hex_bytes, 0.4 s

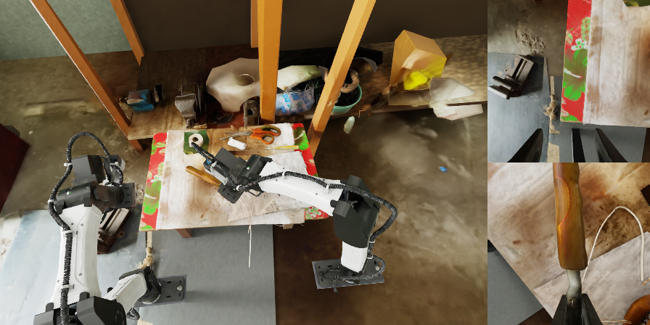R -68 787 354, -31 92 25, 56 -3 83, 13. L -374 732 308, -5 91 41, 99 1 10, 50. Camera 904, -2 87 50, 100 3 0

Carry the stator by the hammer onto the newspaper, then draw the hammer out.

7D86DCA047DE8498C0FFF8007E77FA8127FF7E9783
